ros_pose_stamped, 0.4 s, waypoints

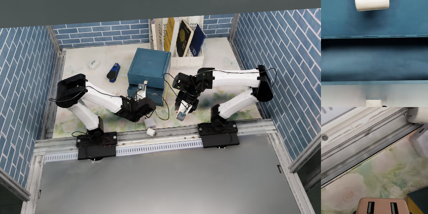R 45 -113 145, 6 34 -94, 43 84 33, 41. L 156 57 113, 85 -27 -44, -31 -95 -2, 14. Camera -696 67 1150, 61 -7 -79, -11 -99 0
right_pose: {position: {x: 0.0447, y: -0.1133, z: 0.1448}, orientation: {x: -0.224, y: -0.959, z: -0.172, w: 0.011}}
right_gripper: {position: 0.0406}
left_pose: {position: {x: 0.1564, y: 0.0566, z: 0.1134}, orientation: {x: 0.838, y: -0.139, z: 0.523, w: 0.077}}
left_gripper: {position: 0.0139}

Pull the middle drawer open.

right_pose: {position: {x: 0.0447, y: -0.1136, z: 0.1447}, orientation: {x: -0.224, y: -0.959, z: -0.171, w: 0.011}}
right_gripper: {position: 0.0289}
left_pose: {position: {x: 0.0913, y: 0.0804, z: 0.1152}, orientation: {x: 0.852, y: -0.139, z: 0.499, w: 0.071}}
left_gripper: {position: 0.0097}
